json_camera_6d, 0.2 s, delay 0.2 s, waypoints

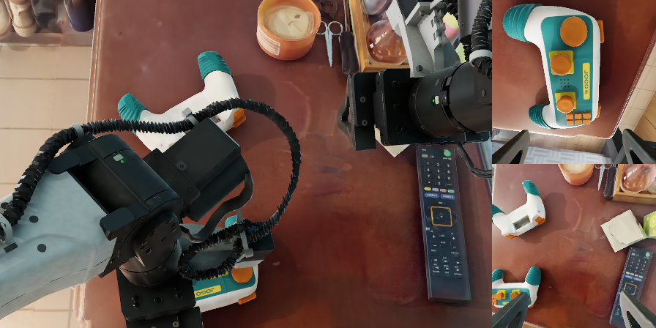R 142 -48 594, -28 3 96, 96 -7 28, 89. L -88 123 618, 0 42 91, 23 88 -41, 89. Camera 703, 7 -44 -89
{"right": {"position": [0.142, -0.048, 0.594], "rotation": [-0.076, -0.997, 0.013, 0.957, -0.069, 0.283], "gripper": 0.089}, "left": {"position": [-0.088, 0.123, 0.618], "rotation": [0.974, -0.203, 0.098, 0.225, 0.884, -0.410], "gripper": 0.089}}

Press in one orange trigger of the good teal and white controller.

{"right": {"position": [0.142, -0.048, 0.595], "rotation": [-0.069, -0.998, 0.015, 0.957, -0.062, 0.284], "gripper": 0.090}, "left": {"position": [-0.066, 0.103, 0.614], "rotation": [0.947, -0.302, -0.107, 0.242, 0.893, -0.379], "gripper": 0.090}}
